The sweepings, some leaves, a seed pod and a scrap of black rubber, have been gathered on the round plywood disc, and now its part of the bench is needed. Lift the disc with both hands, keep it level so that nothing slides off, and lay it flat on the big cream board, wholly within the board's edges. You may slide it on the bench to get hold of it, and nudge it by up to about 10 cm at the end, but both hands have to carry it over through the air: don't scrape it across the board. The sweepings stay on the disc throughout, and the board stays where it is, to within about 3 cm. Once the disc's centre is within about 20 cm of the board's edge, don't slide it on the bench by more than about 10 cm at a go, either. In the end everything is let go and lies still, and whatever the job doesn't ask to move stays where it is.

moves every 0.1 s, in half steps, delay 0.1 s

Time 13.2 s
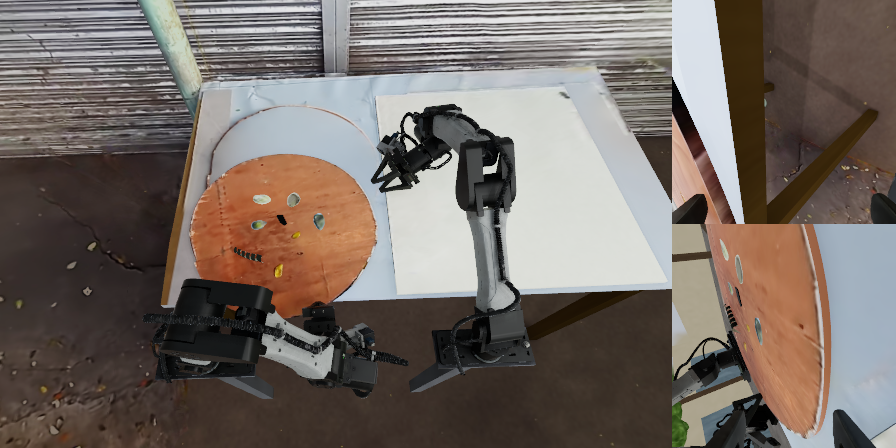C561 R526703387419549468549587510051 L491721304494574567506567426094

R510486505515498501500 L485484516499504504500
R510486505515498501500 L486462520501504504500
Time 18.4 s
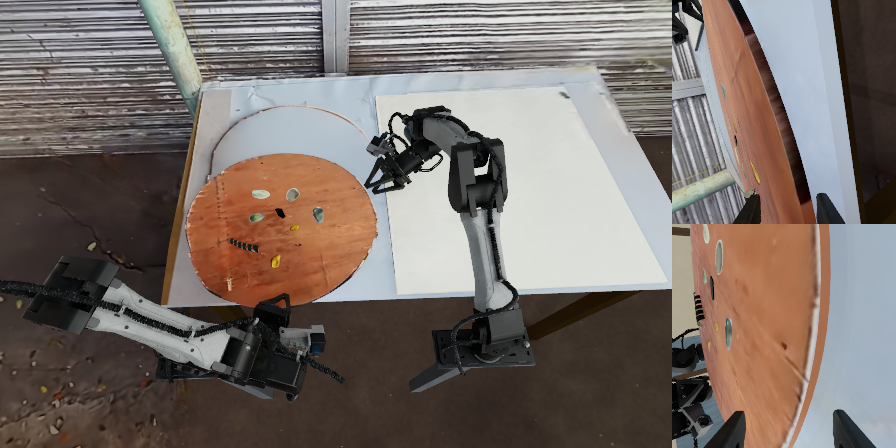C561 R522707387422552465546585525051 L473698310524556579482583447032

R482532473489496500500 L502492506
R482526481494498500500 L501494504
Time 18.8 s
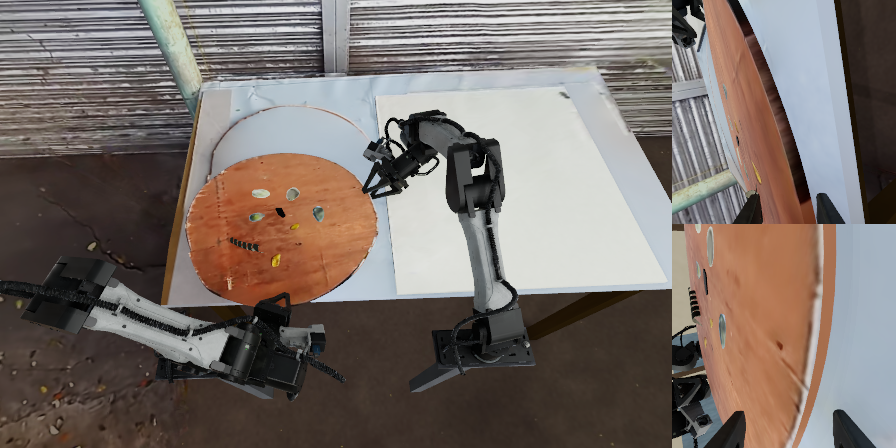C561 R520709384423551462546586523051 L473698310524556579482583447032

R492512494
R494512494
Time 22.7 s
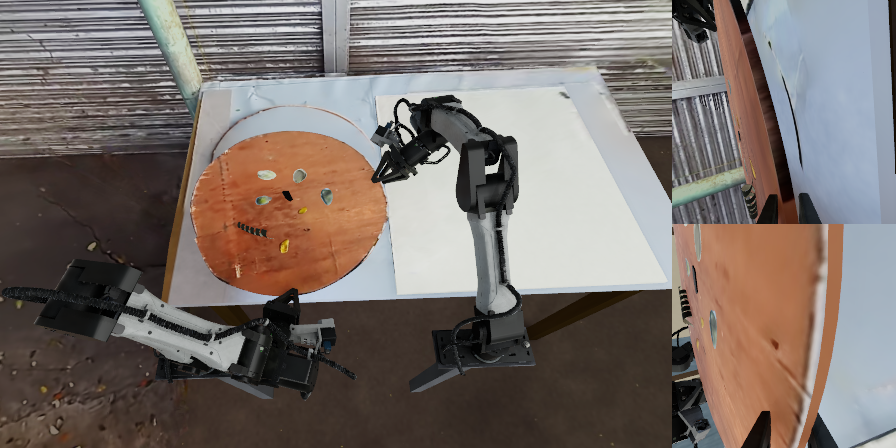C561 R525698387424557469548581532021 L478695314525541588486591461013

R475418501533488514490 L483510506507508531490
R475420501531488514490 L483510506506508530490
R475420501531488514490 L482510504506508530490
R475420501531488514490 L482510504506508530490
R475422501531490514490 L482510504506508530490
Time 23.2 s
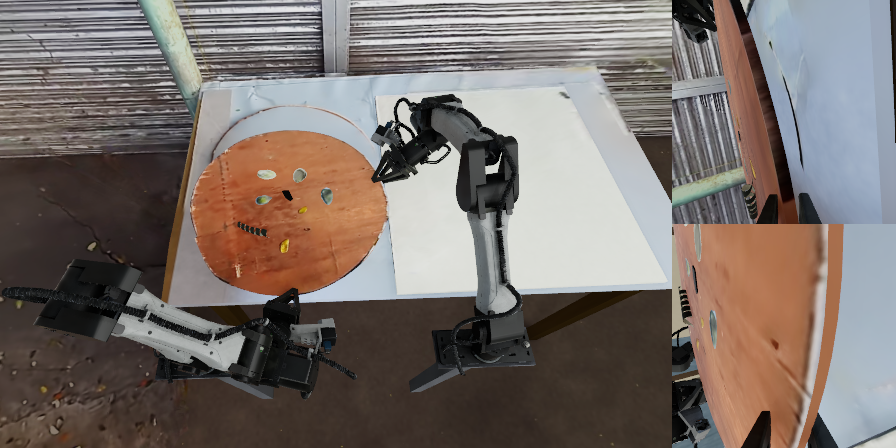C561 R525698387424557469548581532021 L478695314525541588486591461013

R475422501531490514490 L482510504506508530490
R488420502531492514490 L489508510506512530490
R502416506533496516490 L496506518508514529490
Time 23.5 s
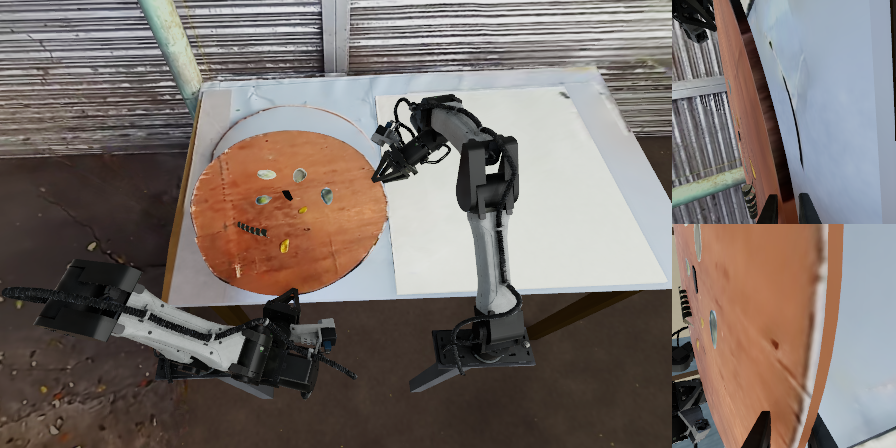C561 R525698387424557470548581533021 L478695314525541588486591461013

R529414509533502514490 L511504530508522527490
R549414512533508514490 L524504538507528525490
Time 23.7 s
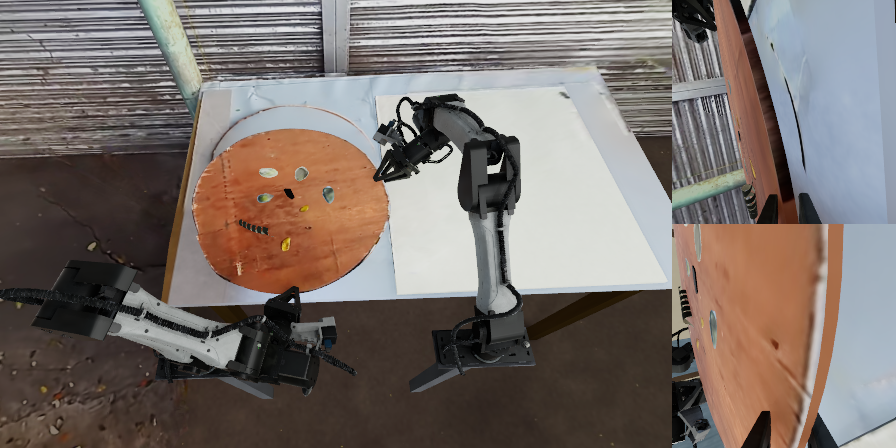C561 R527697388423557471549581532021 L479695315526540588486591462013

R562418514532510512490 L535504545506532523490
R569422514532510512490 L545504543507536521490
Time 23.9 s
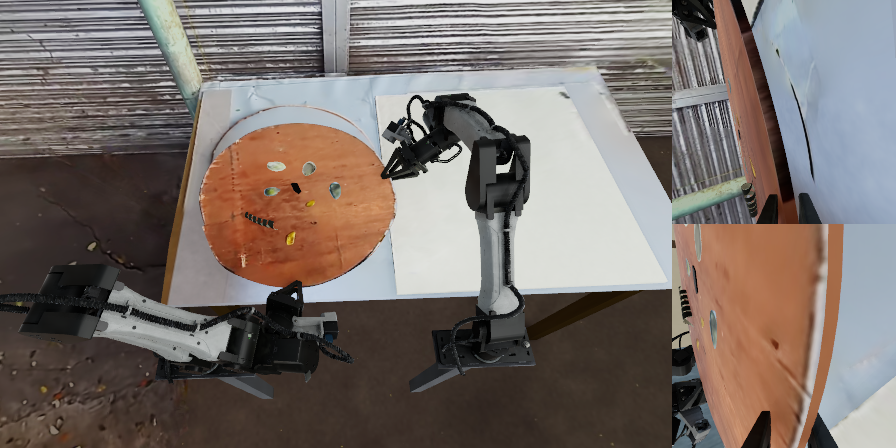C561 R532696389422557475550581530021 L480694319529540587484592463013

R562424512534508511490 L549504536507536519490
R565424509533506509490 L556502531508538516490
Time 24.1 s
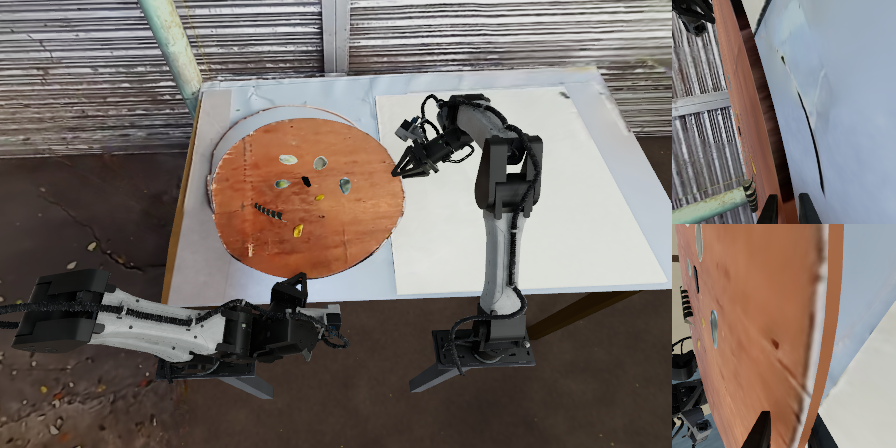C561 R539696390421557480552581527021 L483693323532539586482592464013

R568422507535506509490 L561502529508538516490
R577424506537508508490 L570500528509540514490
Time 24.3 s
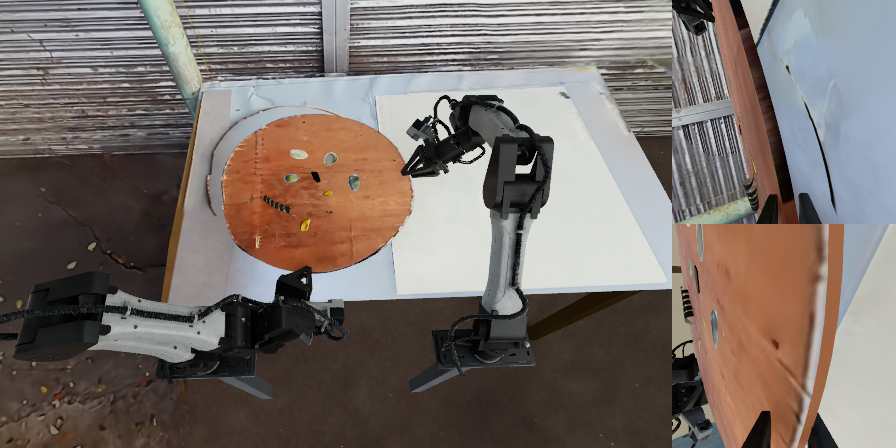C561 R545695391420557484553581525021 L486693327535539585480592466013

R554426502534502507490 L556500514507536513490
R555428499534502505490 L560498513508536512490
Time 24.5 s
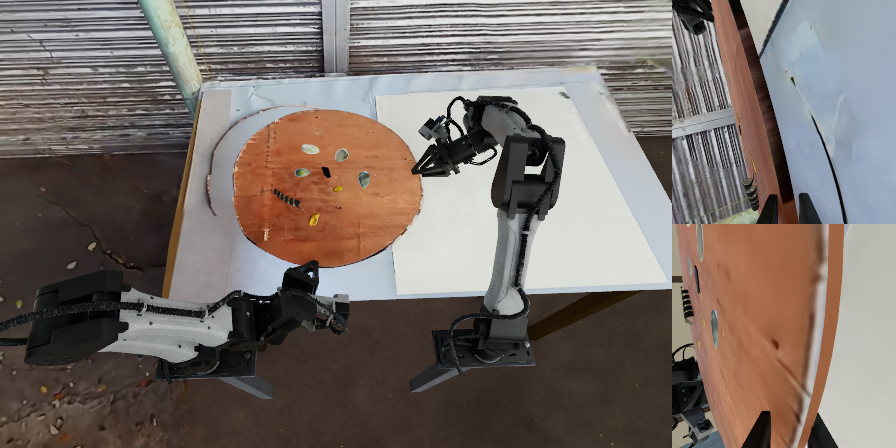C561 R551695391419557488554581523021 L489693330539539584478592467013

R560430502533504503490 L564496513508536512490
R578434499533508503490 L576494517508540510490
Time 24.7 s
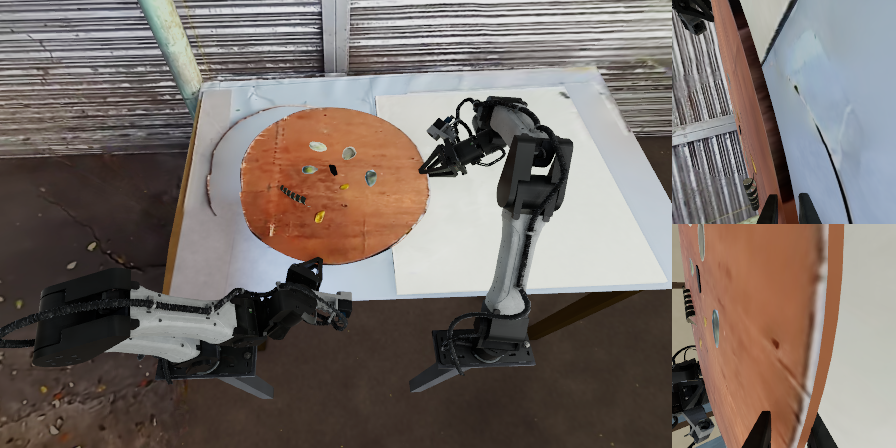C561 R555695391418557490554581521021 L492693332541538583478592468013

R561432497532504501490 L567492510506536511490
R561432493532504501490 L568490507508538510490
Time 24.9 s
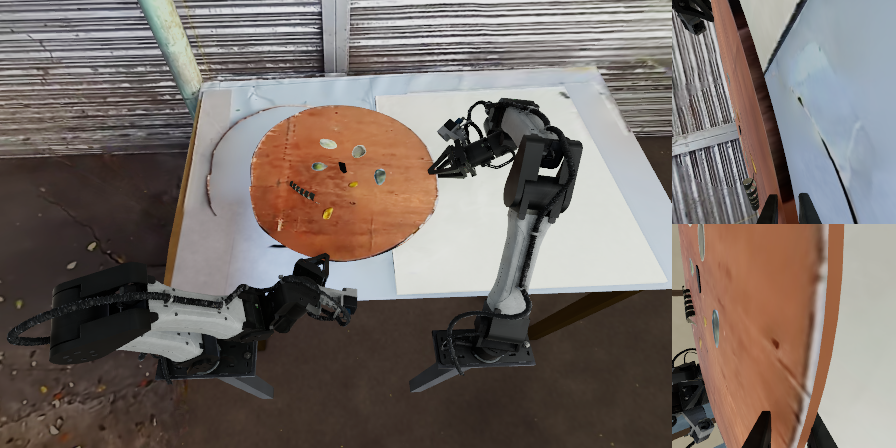C561 R562695391418557493555582519021 L496693334544539581476592469013

R568432493533506499490 L569492509510538509490
R581434490533510499490 L579492512509542507490
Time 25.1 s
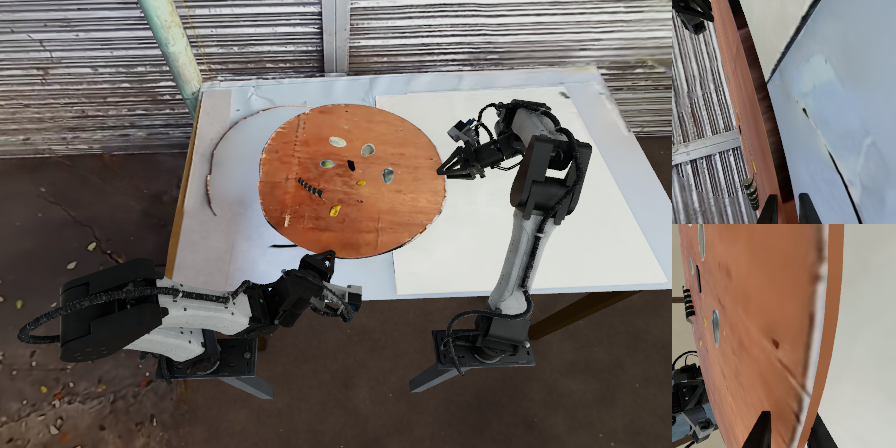C561 R566695390418557496555582517021 L499693336547539579475592470013

R561434491532506499490 L568490505509538507490
R559432487533506497490 L567488504511540507490
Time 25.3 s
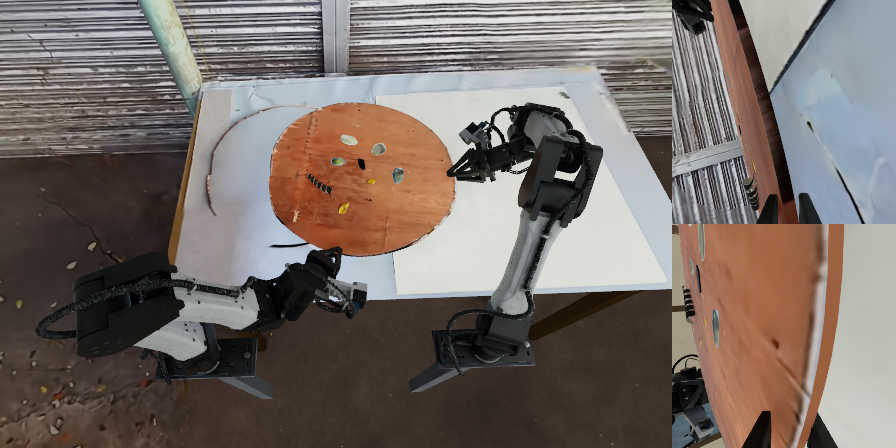C561 R573695389418557500556582514021 L503693338551539577474592471013

R563434486533510497490 L566488506513542506490
R577436479533514497490 L574486510513546506490
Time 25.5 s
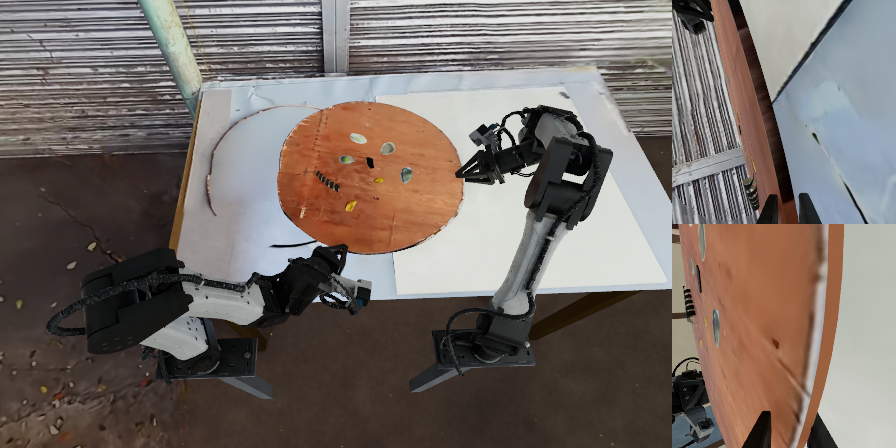C561 R578695388418557503557582512021 L506693339554539575473592472013

R558438483533508497490 L565486504513542506490
R557436482534510494490 L563484505514544503490
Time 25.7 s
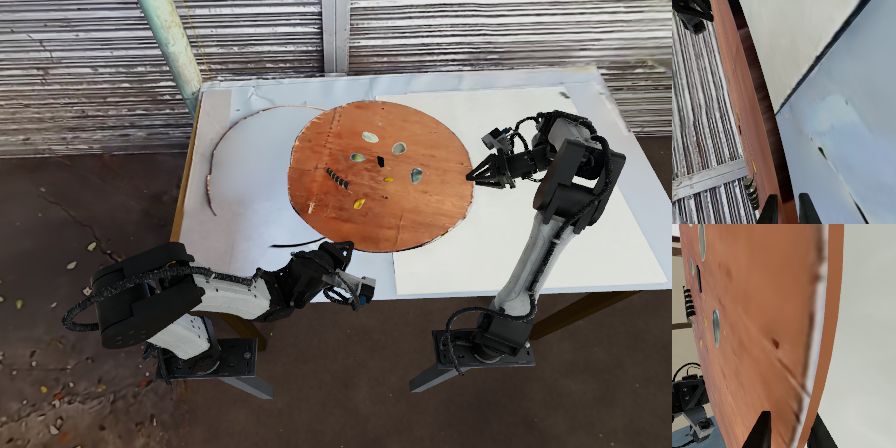C561 R584695385418557508557582508021 L509693341558539571471592473013

R561438480533512492490 L563484505514546503490
R575440473533516492490 L574482510516550503490
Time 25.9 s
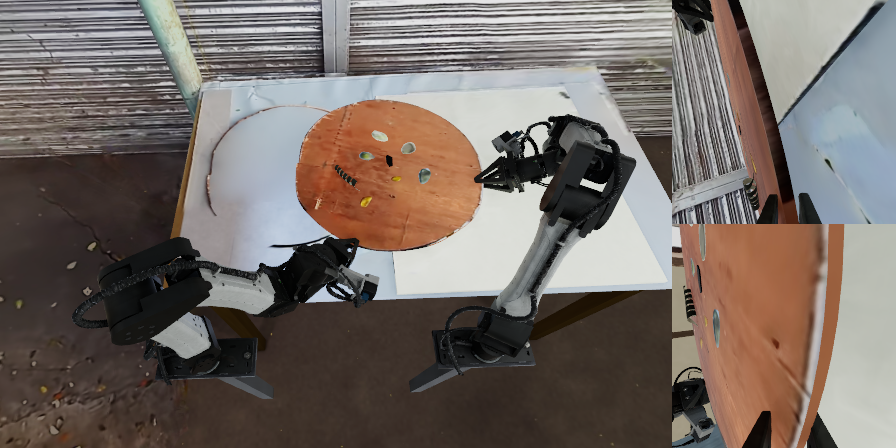C561 R589695384418557511558582506021 L512693343561539569470592474013

R555438480533510492490 L565480502516544503490
R554440479533512490490 L565480502518546502490
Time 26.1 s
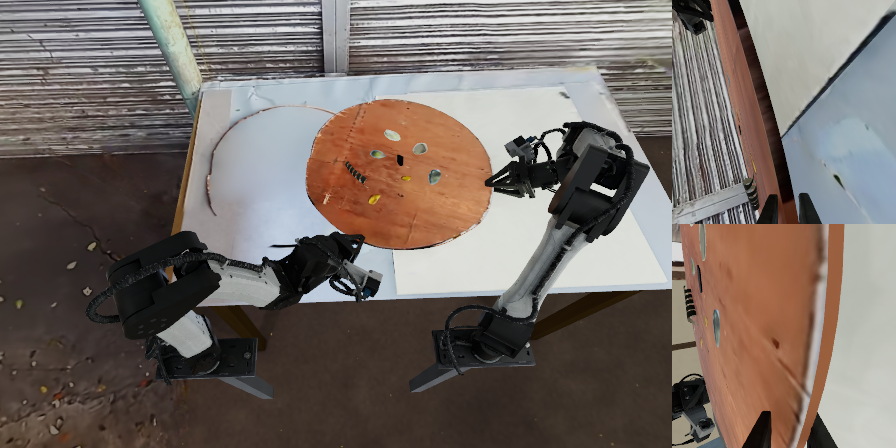C561 R595695381419557516558582501021 L516693345566539564469592476013

R555440476533514490490 L563480505517548500490
R570442469532518489490 L574478510519552500490
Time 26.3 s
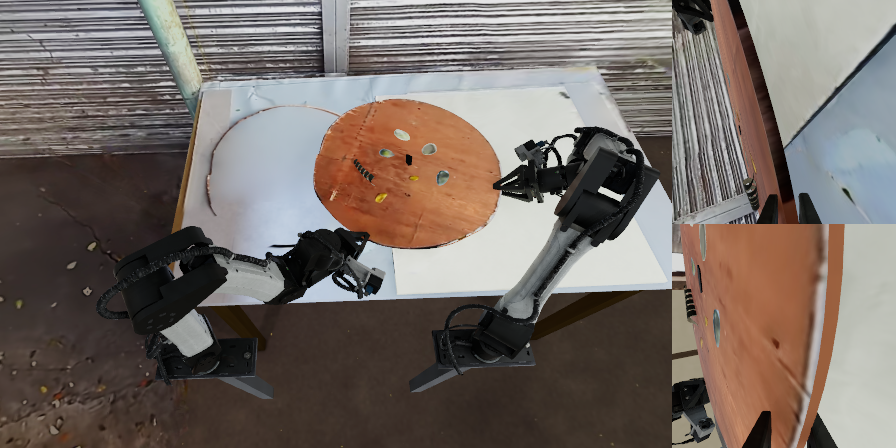C561 R599695378420557520558581499021 L518693347569539561468592477013

R574442465532520489490 L582476511519556500490
R574442465531522487490 L582474511521556499490
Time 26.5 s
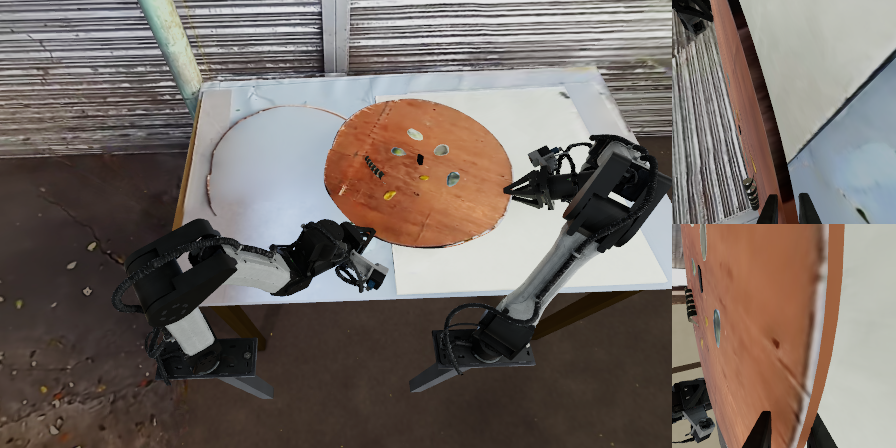C561 R605695375422557526558581494021 L522693350573539556466592480013

R569444467531520485490 L579474508521556499490
R568446465531520485490 L583474506520556497490
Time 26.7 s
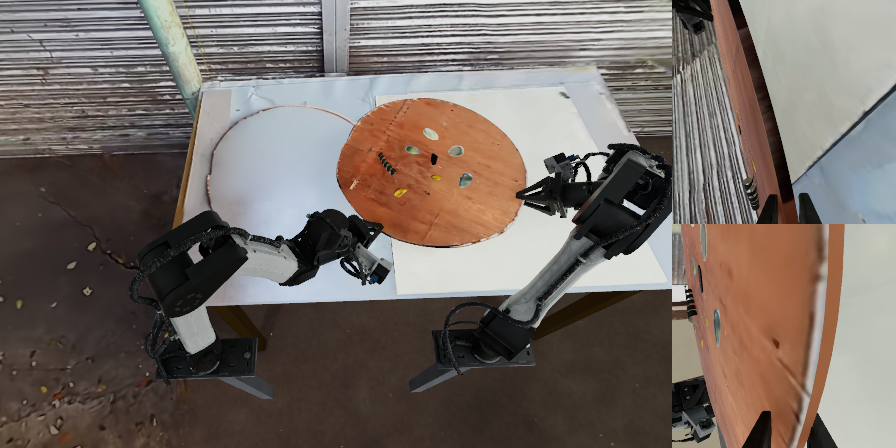C561 R612694371425557532557581490021 L527693353578539550465592483013

R570448464530522483490 L587472507522556496490
R563448469530520483490 L585472501522554496490
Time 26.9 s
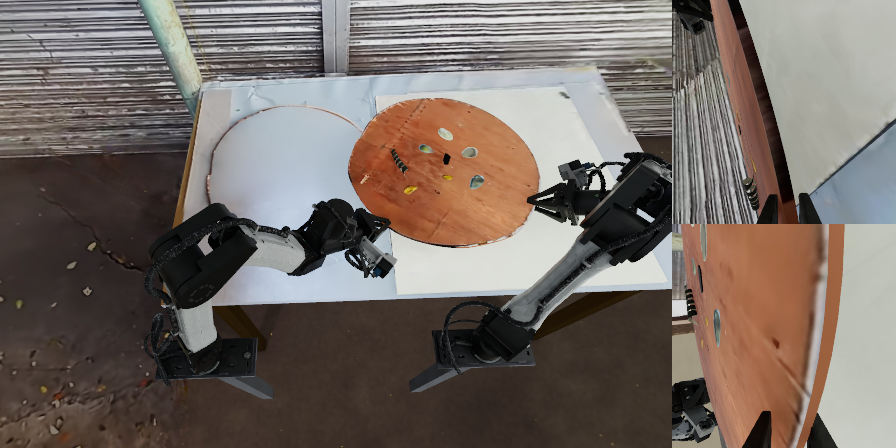C561 R618694368427557538556581485021 L531693356581539543464592485013

R565452468527520482490 L590476502521556494490
R566454470527520480490 L592478503521556494490
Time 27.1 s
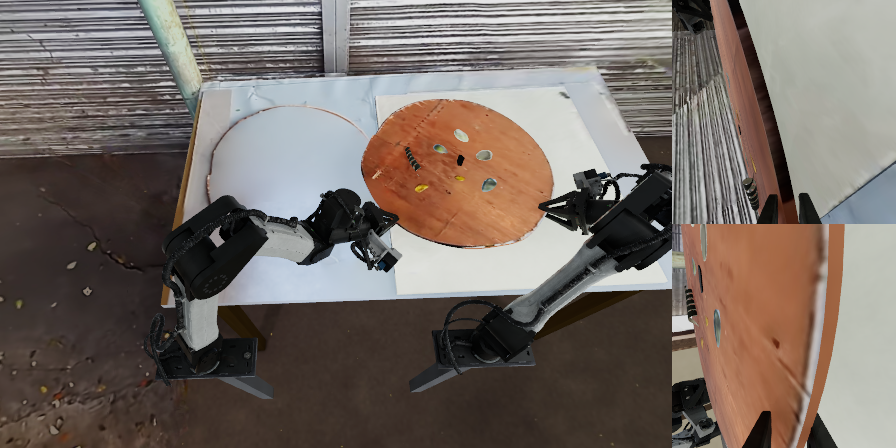C561 R623695363431557544555581481021 L536694359584539537463592488013

R554454479527516480490 L582478496521550494490
R550470480522516484490 L577490496518548496490
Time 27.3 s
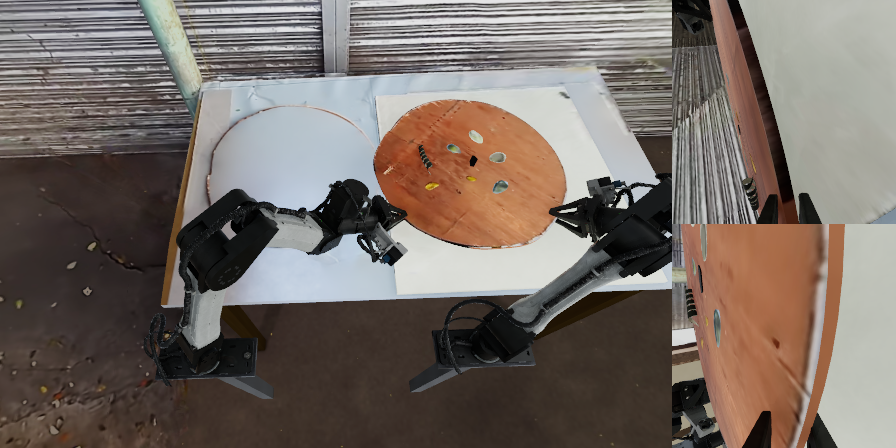C561 R629695360434558549554581477021 L542694362587539530462592491013

R550484480519516487490 L576502498514546497490
R538482488518512485490 L564500494513540495490
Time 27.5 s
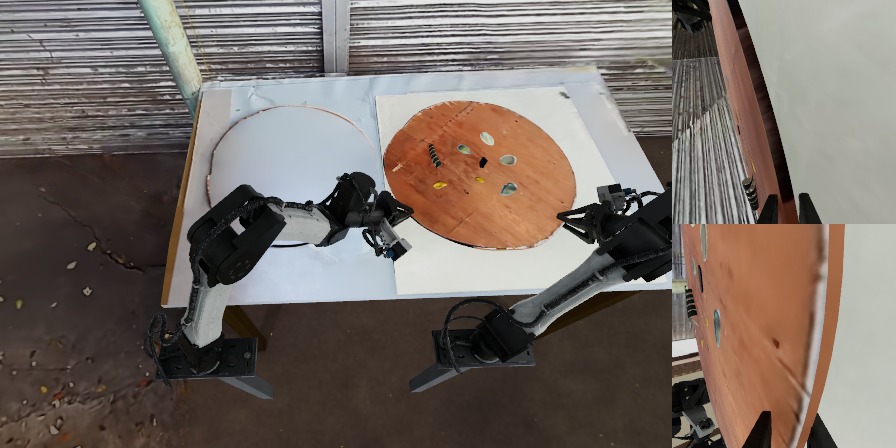C561 R633695358437558552553581474021 L546695364588540525461592492013

R534500488514512491490 L557518492508536499490
R529518492508514499490 L549532493505532502490
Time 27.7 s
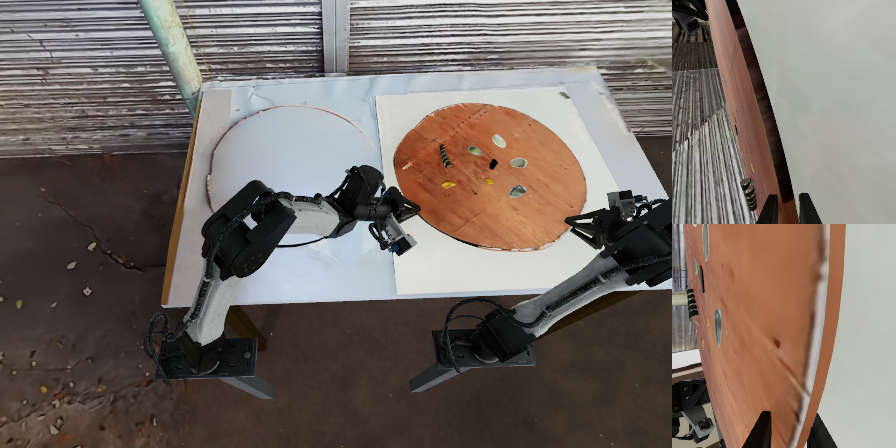C561 R636696355441559555552580471021 L550697366589541520460591492013

R525512498510510499490 L543524491509530501490
R518522496508510504490 L533532486508526504490
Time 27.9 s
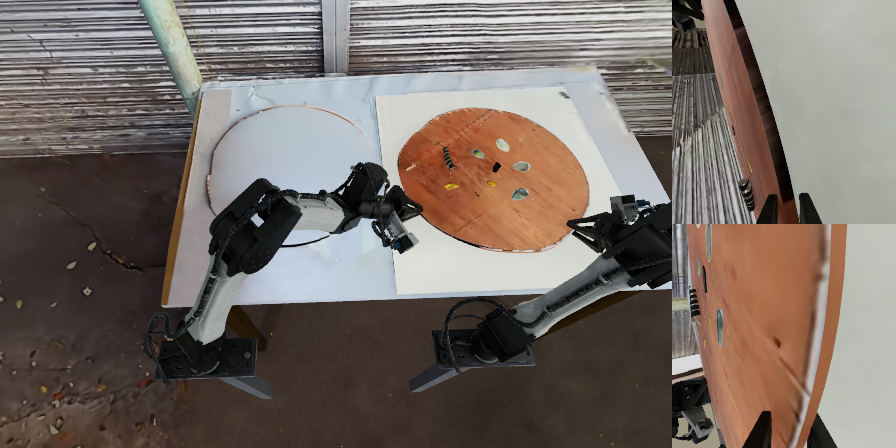C561 R639699354442559556551580468021 L552700368589543516458590491013

R512520498506510506490 L522534486506524506490
R513516500506510506490 L523534487508522506490
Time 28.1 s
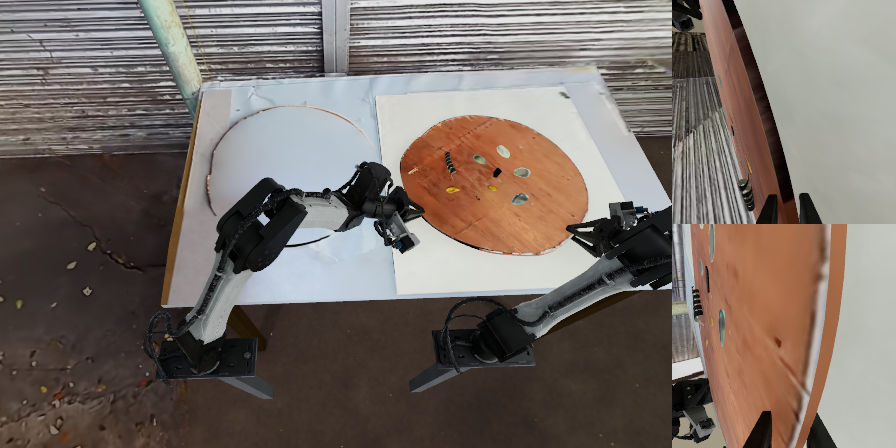C561 R639702353442559557549581466020 L554703368588545514456589489013

R508514499505510509490 L519536487506520506490
R504510499503508509490 L514536480505520507490
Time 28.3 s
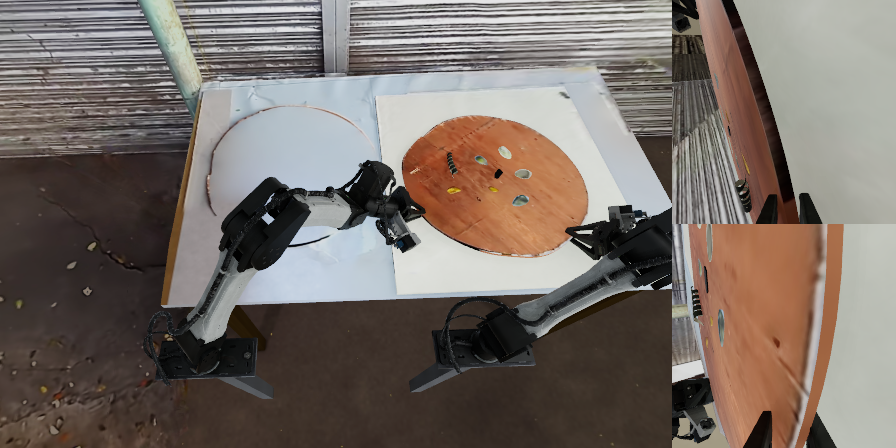C561 R640705353442558557547581466020 L554705369587547513454588490013

R502506499503508509490 L512534479502518506490
R503502501503508509490 L510530480501516504490
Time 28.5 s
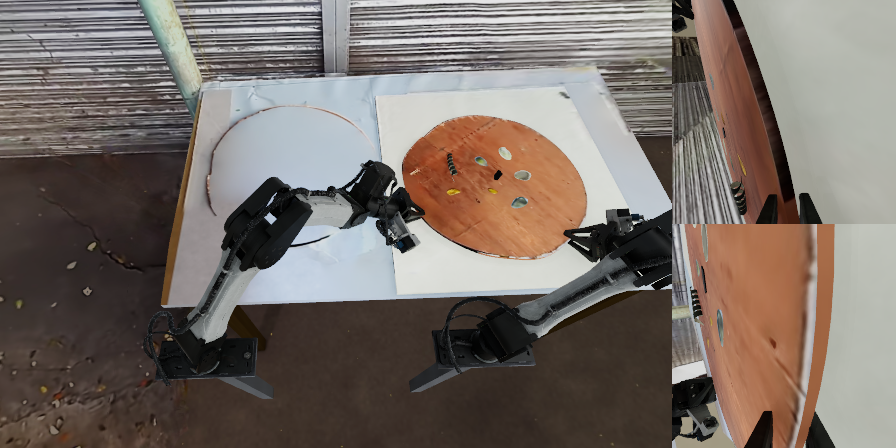C561 R640707353441557557545582465019 L554707369586550512451587490013

R503498501503508508490 L510526480503516501490
R503496501505508507490 L512526479501516502490
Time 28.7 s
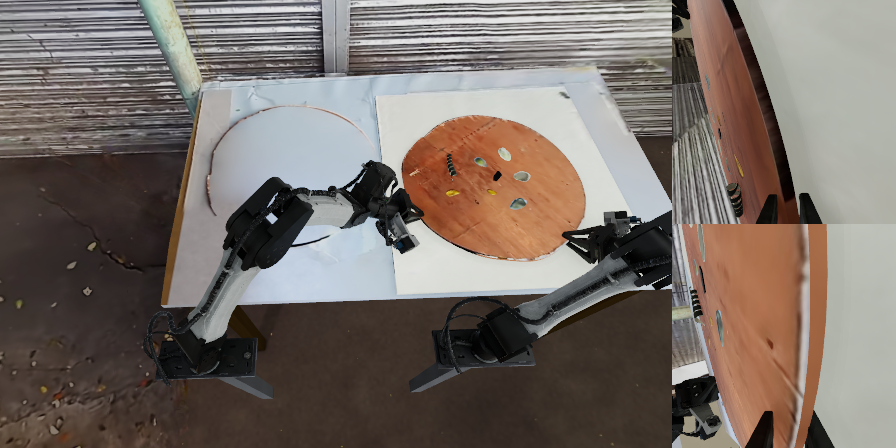C561 R640709353440556557543583464018 L554709370585551512450586490013

R505494502505508507490 L512528479501514502490
R505496502505508507490 L512532479499514503490
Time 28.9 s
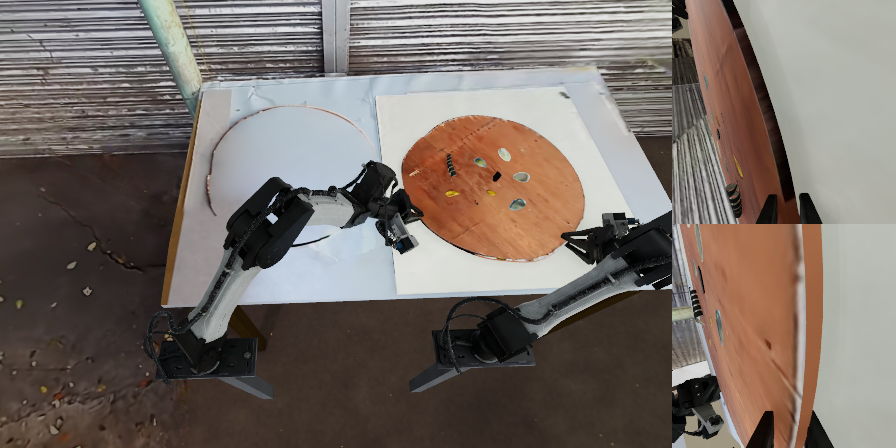C561 R640710353440556557542583463018 L554710370585552512449586491013

R503496503505506507490 L511530477499514503490
R503496503505506507490 L509530478499514503490
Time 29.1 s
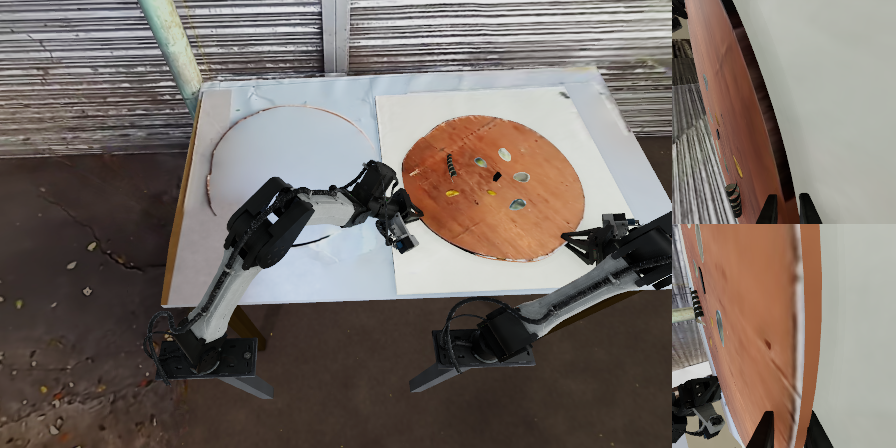C561 R640710353440555558541583463018 L554710370585552511449585491013

R503494503504504505490 L508530476498514501490
R503494501503504503490 L508530476498514501490
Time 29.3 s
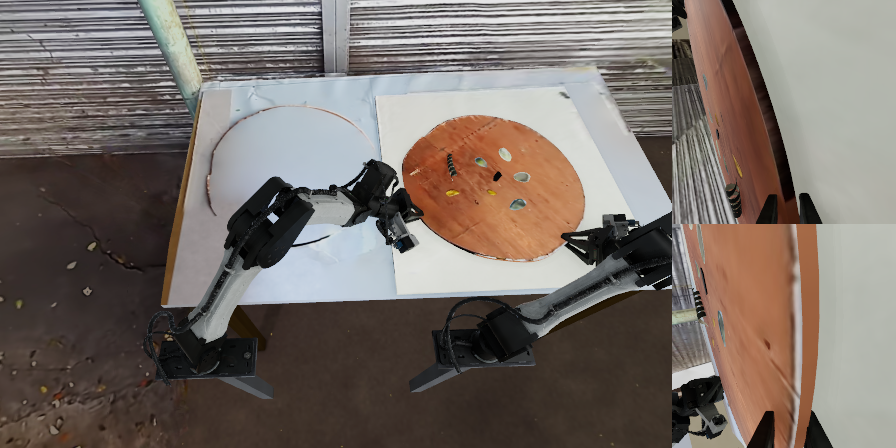C561 R640710353439554558540584463017 L554710370584552511448585491013

R503494501 L510530473498514501490
R503494501 L510530473498514501490
R503494501 L506530476498512501490
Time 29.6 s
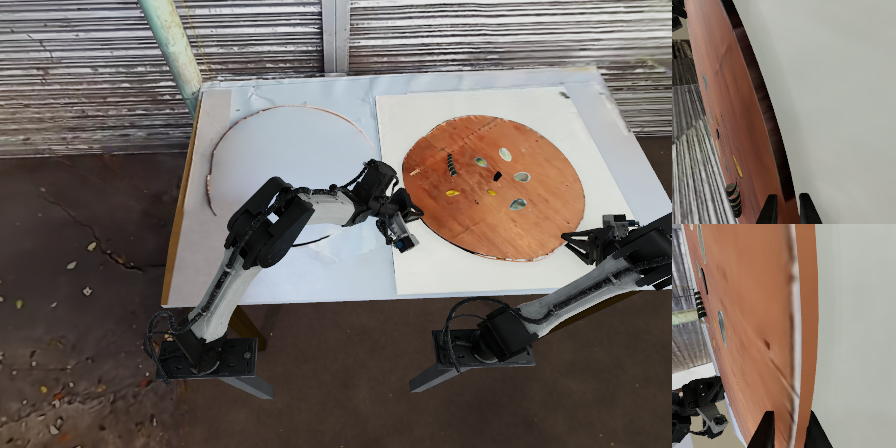C561 R640710353439554558539584463017 L554710370585552511449585491013

R503494501 L505530479498512501490
R503494501 L505530479498512501490
R503494501 L505530479498512501490
R503494501 L505530477498512501490
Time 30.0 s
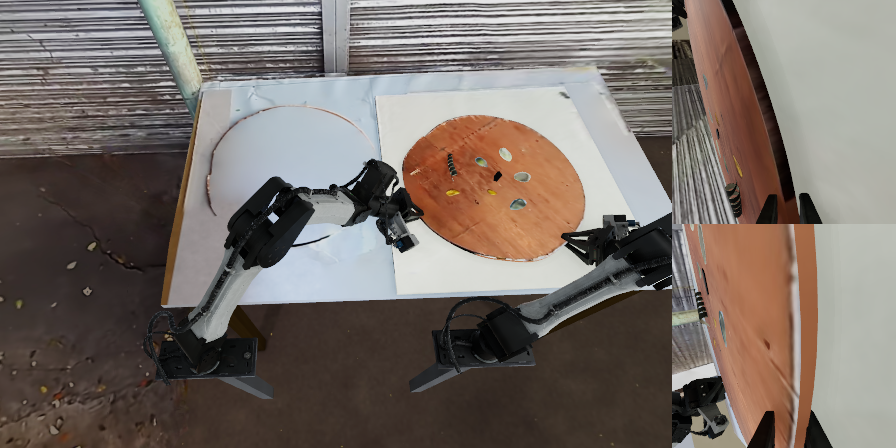C561 R640710353439554559539584463017 L554710371585552511449585491013

R503494501 L505530477498512501490
R501494502 L503530478498512501490
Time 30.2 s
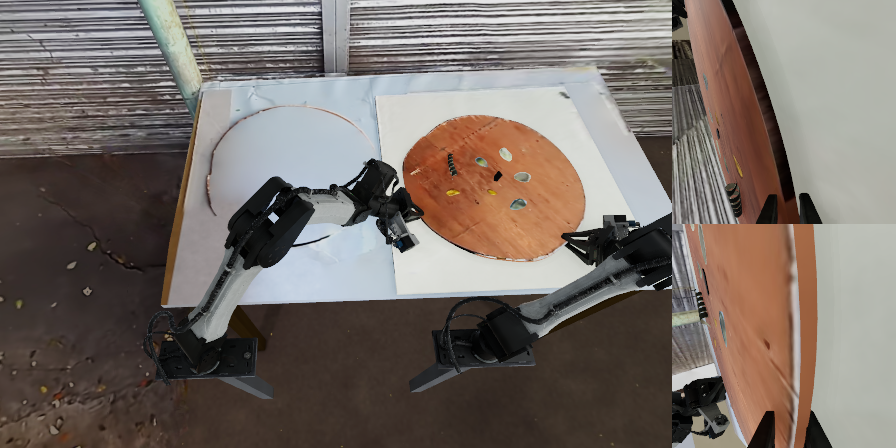C561 R640710353439553559538585463017 L555710371585552511449585491013

R501496502 L503530478498510501490
R501496502 L503530478498510501490
R501496502 L503530478498510501490
R501496502 L503530478498510501490
R501496502 L503530478498512501490
R501496502 L503530478498510501490
R501496502 L503530478498510501490
R501496502 L503530478498510501490
R501496502 L503530478498510501490
R501496502 L503530478496510501490
L503530478498510501490
L503530478498510501490
L503530478499510503490
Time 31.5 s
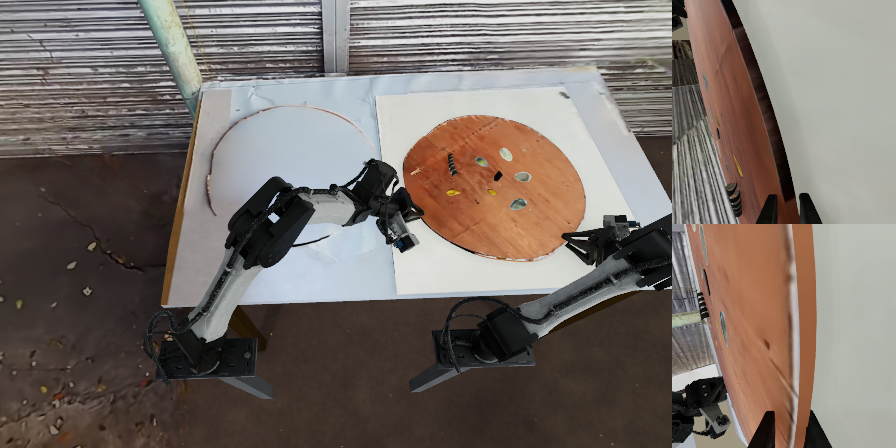C561 R640710353439553559538585463017 L555710371585552511449586491013

L501530478497510503490
L500530477497510503490
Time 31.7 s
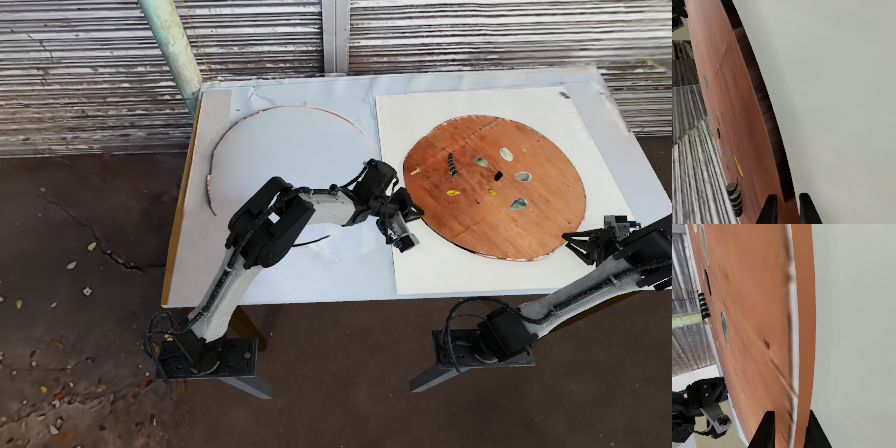C561 R640710353440553560537585463016 L555710371585552511449586492013

L500530477497510503490
R499496503500500500514 L505512490498504501514
R497492503500500500509 L506494500500500500511
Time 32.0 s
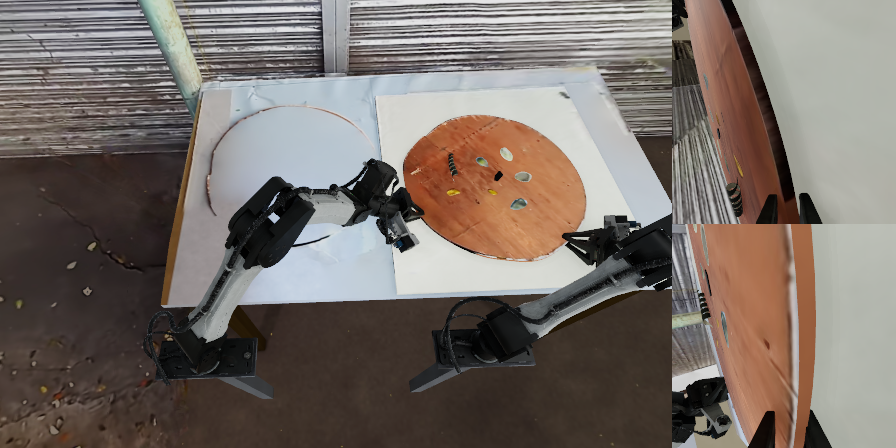C561 R640710353440553560538585463017 L555710371585551511449586492013

R496488501500500500518 L506492500498500501521
R497488499496500499510 L502498495494498502512
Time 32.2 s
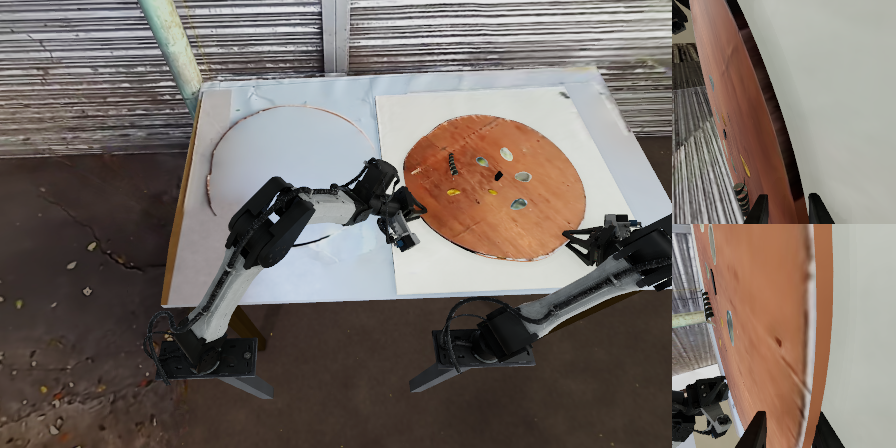C561 R640709353439551561537586465028 L556708371586550512450586495026

R502488493494500500513 L494500494492498501513
R510490486491500499507 L482504492491498503507
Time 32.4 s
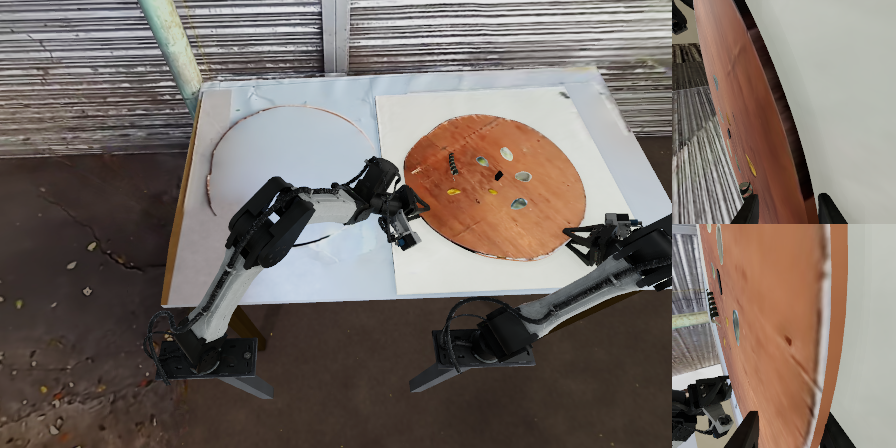C561 R640708354439550562537587466037 L556707372586550512450587496036

R519492476490502497507 L468506488491496503508
R525494468489506500500 L457508481489494504505
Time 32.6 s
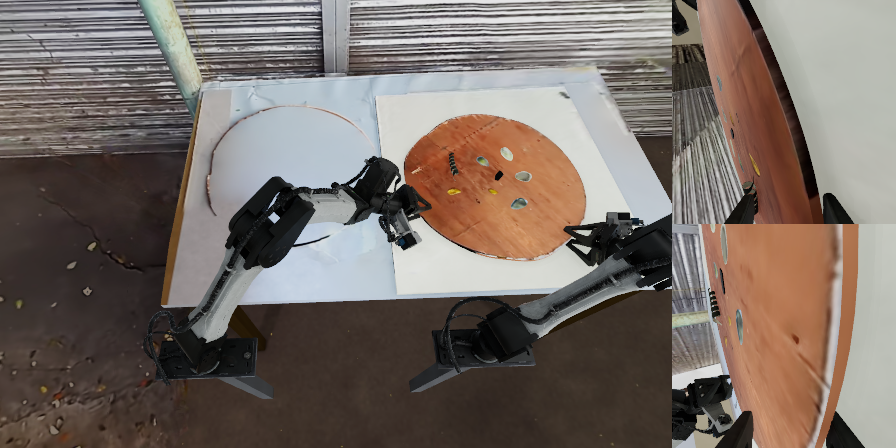C561 R641707354440550562538586467043 L557707372586549512451587497041

R528486458489514504506 L444500480487490505507
R530478453487522507505 L434490481485486505506
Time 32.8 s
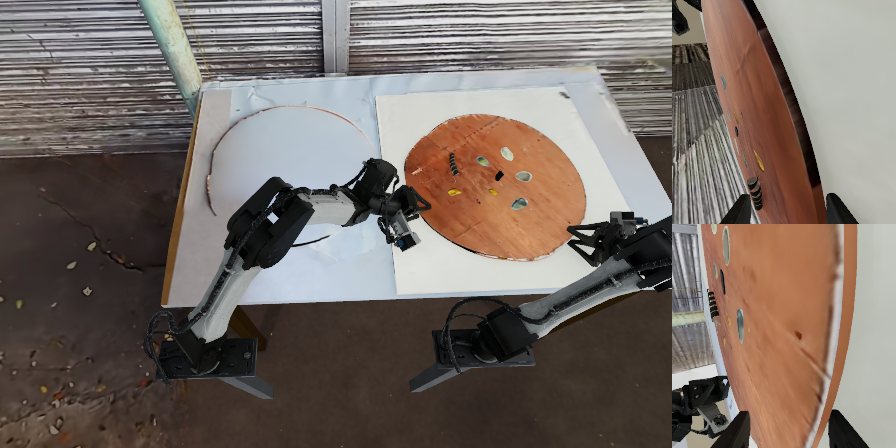C561 R643707353441551563540586468046 L555706371587548514452588499044

R529452456488528508509 L433464484483484506510
R524426461488532508507 L435438485482482504507
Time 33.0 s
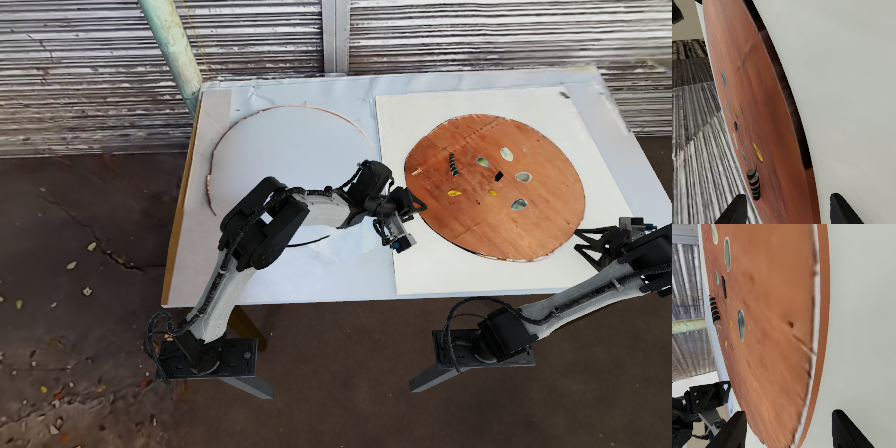C561 R646706350445551566539586466051 L552706370586549516451587497050

R518404468489532510509 L445412488484482502510
R511400471488532513506 L455386488486482497507
